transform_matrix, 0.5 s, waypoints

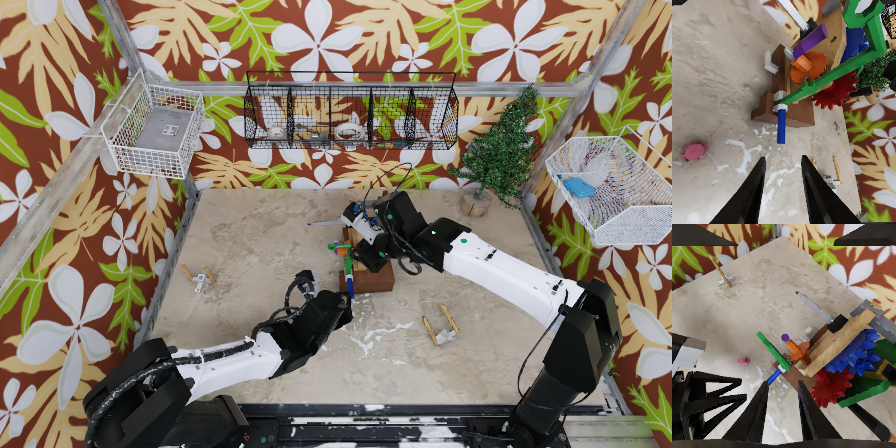R 347 29 216, 44 51 -74, 77 -64 1, 31. L 270 69 122, 76 -37 -54, 8 -77 64, 33. Camera -125 85 874, 64 -1 -77, -1 -100 0
right matrix: 0.467 0.768 0.438 0.347 0.570 -0.640 0.515 0.029 0.676 0.009 -0.737 0.216; gripper: 0.031
left matrix: 0.649 0.076 0.757 0.270 0.524 -0.766 -0.372 0.069 0.552 0.638 -0.537 0.122; gripper: 0.033

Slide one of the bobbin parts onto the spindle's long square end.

right matrix: 0.471 0.770 0.430 0.343 0.586 -0.638 0.500 0.021 0.659 0.016 -0.752 0.213; gripper: 0.032
left matrix: 0.389 0.578 0.718 0.309 0.694 -0.696 0.184 0.217 0.606 0.426 -0.672 0.158
